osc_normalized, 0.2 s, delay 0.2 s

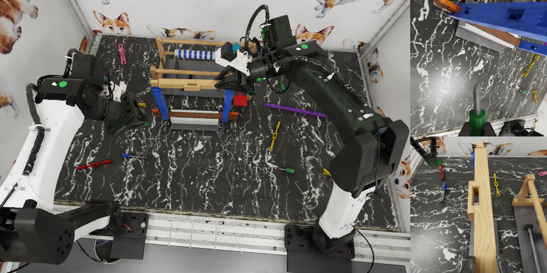R 375 24 242, -4 86 -51, 100 6 3, 18. L 261 223 203, 25 -50 -83, 37 -74 55, 12. Camera -33 35 801, 40 3 -92, 8 -100 1

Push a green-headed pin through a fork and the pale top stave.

[0.000, 0.000, 0.000, 0.000, 0.000, 0.000, 1.00, 0.025, -0.014, 0.000, -0.055, -0.078, -0.141, 1.00]
